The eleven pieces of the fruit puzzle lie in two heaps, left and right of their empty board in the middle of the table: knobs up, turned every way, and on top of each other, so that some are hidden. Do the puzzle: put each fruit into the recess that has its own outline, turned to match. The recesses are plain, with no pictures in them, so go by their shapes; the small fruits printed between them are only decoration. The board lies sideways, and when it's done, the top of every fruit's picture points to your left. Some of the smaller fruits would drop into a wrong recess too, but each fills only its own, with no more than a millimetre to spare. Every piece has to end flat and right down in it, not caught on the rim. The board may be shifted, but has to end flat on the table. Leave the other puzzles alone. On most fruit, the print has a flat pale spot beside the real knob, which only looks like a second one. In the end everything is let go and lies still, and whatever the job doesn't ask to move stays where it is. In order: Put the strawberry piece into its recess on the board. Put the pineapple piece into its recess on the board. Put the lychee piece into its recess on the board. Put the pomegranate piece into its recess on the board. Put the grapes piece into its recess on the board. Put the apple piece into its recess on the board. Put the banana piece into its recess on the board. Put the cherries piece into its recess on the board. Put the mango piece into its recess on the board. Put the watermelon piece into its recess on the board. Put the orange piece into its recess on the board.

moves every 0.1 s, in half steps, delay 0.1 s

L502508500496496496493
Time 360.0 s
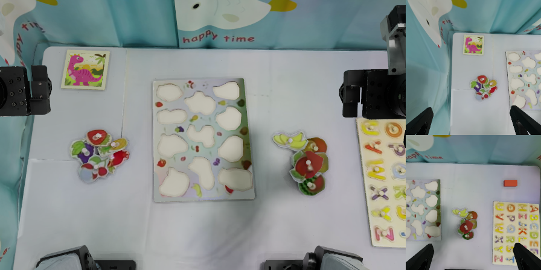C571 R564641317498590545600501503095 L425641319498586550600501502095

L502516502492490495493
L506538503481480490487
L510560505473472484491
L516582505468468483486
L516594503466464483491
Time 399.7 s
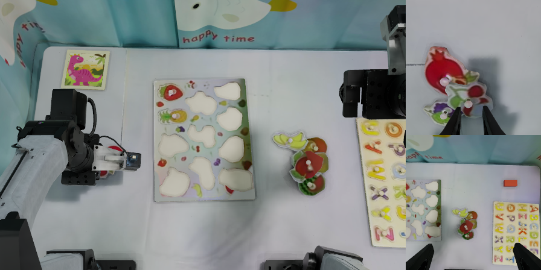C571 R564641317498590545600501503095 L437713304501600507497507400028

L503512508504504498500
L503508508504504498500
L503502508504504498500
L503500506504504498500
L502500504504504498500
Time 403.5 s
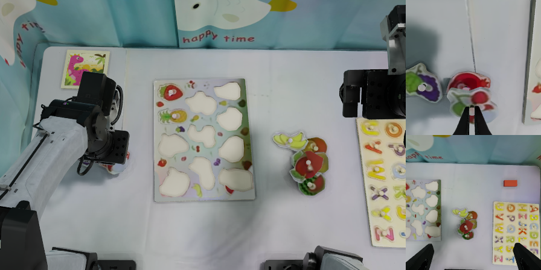C571 R564641317498590545600501503095 L449709311501600507600499490008

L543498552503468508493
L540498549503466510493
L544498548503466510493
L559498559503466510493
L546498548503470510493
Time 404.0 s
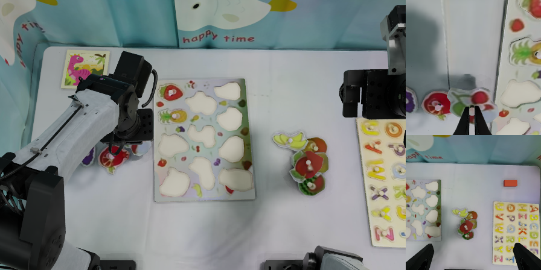C571 R564641317498590545600501503095 L462708321500600507600500506008

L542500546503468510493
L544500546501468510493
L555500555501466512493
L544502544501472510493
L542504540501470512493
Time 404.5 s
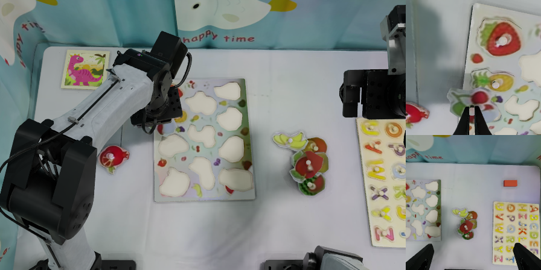C571 R564641317498590545600501503095 L475708332499600508598500521008

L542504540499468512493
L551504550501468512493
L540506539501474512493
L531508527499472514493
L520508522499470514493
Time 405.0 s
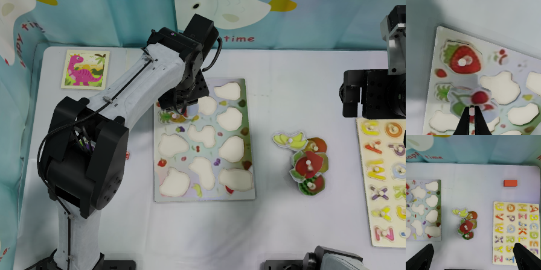C571 R564641317498590545600501503095 L486707341497600508594499535008

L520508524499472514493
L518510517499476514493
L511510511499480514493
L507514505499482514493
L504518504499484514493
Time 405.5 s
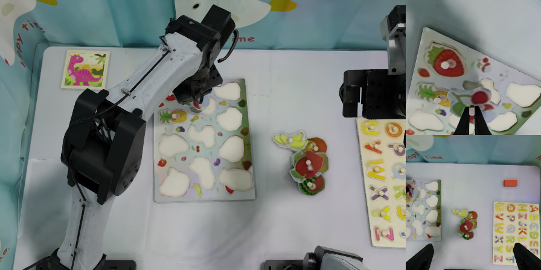C571 R564641317498590545600501503095 L492707345495600507589501546008

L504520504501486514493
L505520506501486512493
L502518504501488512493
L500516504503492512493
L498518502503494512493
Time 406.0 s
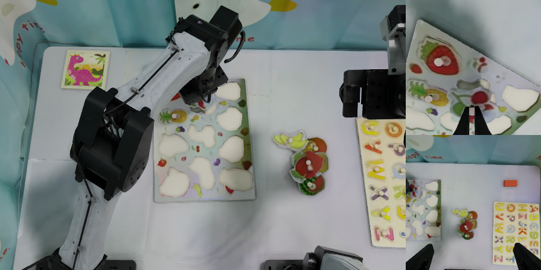C571 R564641317498590545600501503095 L494709346494600506586502552008

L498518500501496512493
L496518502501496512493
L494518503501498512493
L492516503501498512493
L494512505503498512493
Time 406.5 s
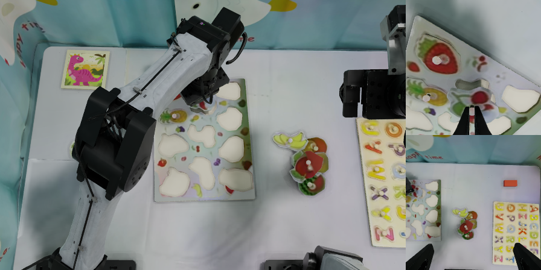C571 R564641317498590545600501503095 L495710345494600506585502553008

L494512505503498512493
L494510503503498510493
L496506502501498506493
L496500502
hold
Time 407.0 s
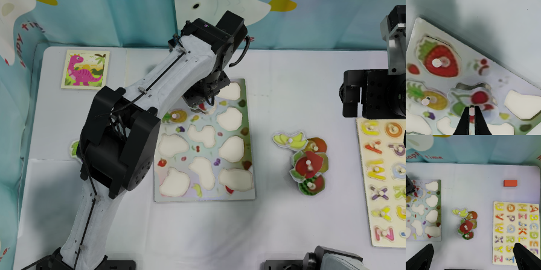C571 R564641317498590545600501503095 L494711346489599507585505553008

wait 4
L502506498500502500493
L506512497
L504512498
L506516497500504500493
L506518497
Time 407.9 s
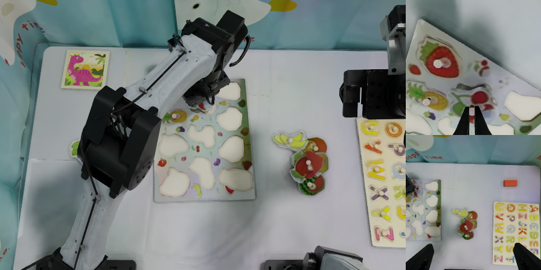C571 R564641317498590545600501503095 L494711346489599507584506553008

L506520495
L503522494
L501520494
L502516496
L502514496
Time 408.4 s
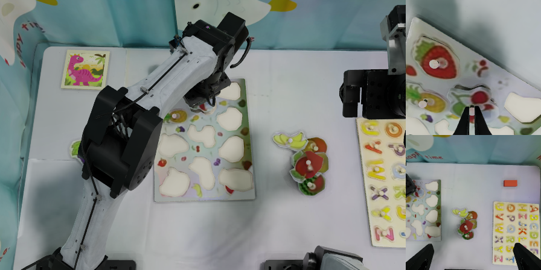C571 R564641317498590545600501503095 L495712346489599508585506553008

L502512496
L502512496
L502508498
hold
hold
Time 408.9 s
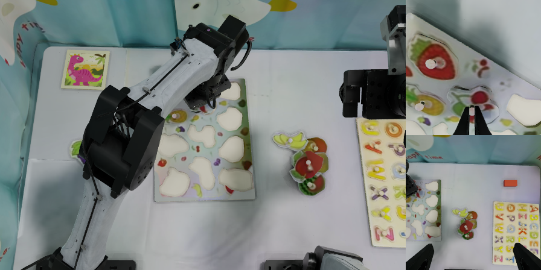C571 R564641317498590545600501503095 L495714345489599507585506553008

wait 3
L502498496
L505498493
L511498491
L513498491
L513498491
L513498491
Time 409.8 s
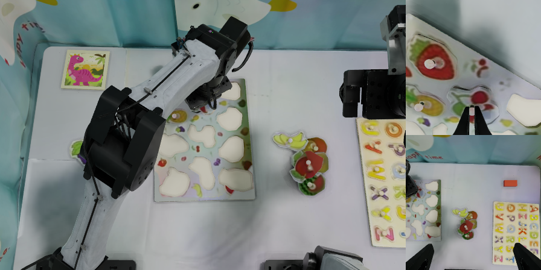C571 R564641317498590545600501503095 L495714345487599508585507552008

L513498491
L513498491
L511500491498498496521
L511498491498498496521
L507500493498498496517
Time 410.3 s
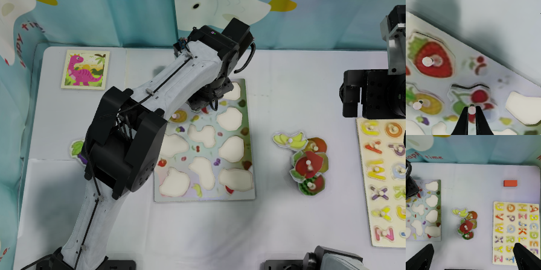C571 R564641317498590545600501503095 L496714345487599509586507551019

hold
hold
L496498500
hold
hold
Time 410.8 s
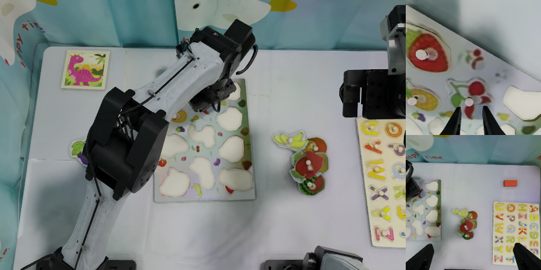C571 R564641317498590545600501503095 L498714344489599508586506551028

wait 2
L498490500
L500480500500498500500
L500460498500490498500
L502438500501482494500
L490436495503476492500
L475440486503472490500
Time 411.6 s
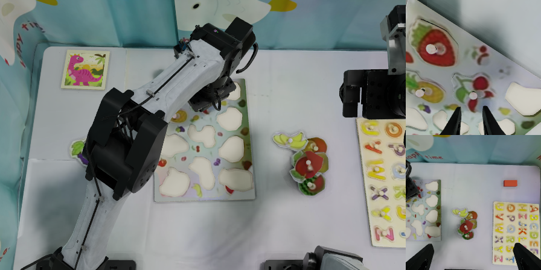C571 R564641317498590545600501503095 L497712343488599505583507555028

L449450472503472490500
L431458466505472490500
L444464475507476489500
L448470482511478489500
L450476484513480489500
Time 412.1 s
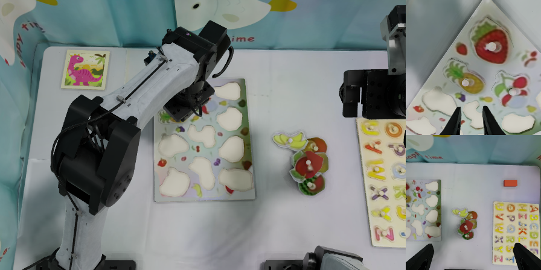C571 R564641317498590545600501503095 L485708334489599500573508568028

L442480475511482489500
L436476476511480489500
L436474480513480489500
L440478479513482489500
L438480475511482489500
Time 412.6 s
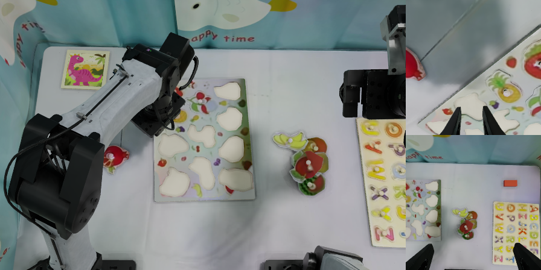C571 R564641317498590545600501503095 L471707325492600499564506577028

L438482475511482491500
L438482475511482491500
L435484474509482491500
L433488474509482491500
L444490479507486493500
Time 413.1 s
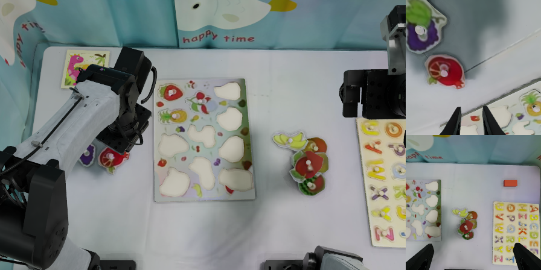C571 R564641317498590545600501503095 L456706317496600498551504586028

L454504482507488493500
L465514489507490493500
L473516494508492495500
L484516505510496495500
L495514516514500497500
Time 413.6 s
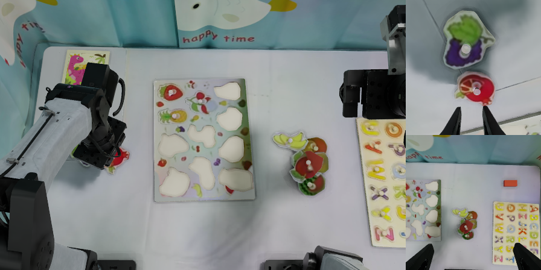C571 R564641317498590545600501503095 L447710310498600496540505591028

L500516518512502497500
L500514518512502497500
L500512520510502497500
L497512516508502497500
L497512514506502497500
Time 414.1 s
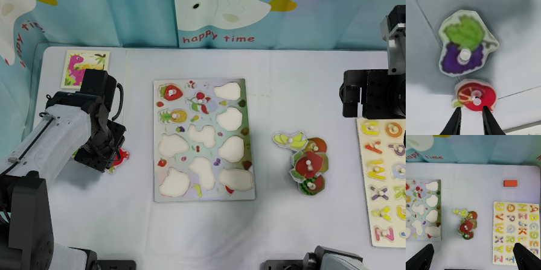C571 R564641317498590545600501503095 L446714311499600498539502592028

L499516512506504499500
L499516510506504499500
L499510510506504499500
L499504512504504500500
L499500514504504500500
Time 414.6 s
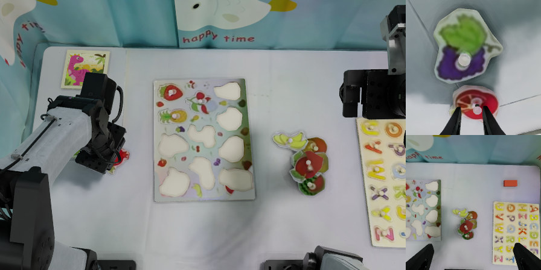C571 R564641317498590545600501503095 L446716311499600499539501592028

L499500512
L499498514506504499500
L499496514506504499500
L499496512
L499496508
